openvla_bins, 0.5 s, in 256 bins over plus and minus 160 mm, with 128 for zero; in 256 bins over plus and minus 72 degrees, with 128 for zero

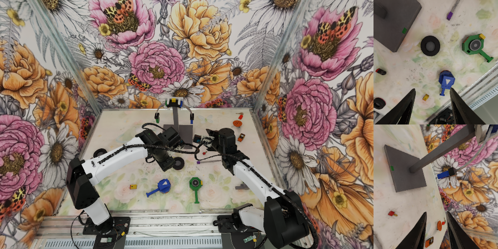R 105 48 846, -38 -39 84, 28 -91 -30, 37. L -98 180 796, 9 49 87, 60 67 -44, 63. Camera 887, 0 -64 -77

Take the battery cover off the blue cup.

136 183 149 149 172 105 101 124 180 142 116 126 142 172
